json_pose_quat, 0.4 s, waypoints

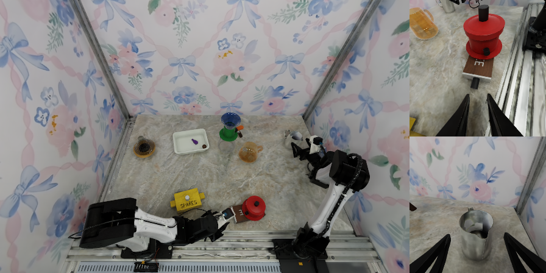R 491 -442 72, 95 31 -5, 31 -95 0, 92. L 97 -6 53, 41 -71 -57, -89 -45 -8, 29. Camera -120 83 879, 63 0 -78, 0 -100 1
{"right": {"position": [0.491, -0.442, 0.072], "rotation": [0.109, -0.715, -0.112, -0.682], "gripper": 0.092}, "left": {"position": [0.097, -0.006, 0.053], "rotation": [0.211, 0.746, -0.481, 0.411], "gripper": 0.029}}

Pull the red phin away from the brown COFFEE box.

{"right": {"position": [0.492, -0.443, 0.070], "rotation": [0.108, -0.716, -0.110, -0.681]}, "left": {"position": [0.098, -0.038, 0.078], "rotation": [0.276, 0.709, -0.395, 0.515], "gripper": 0.030}}
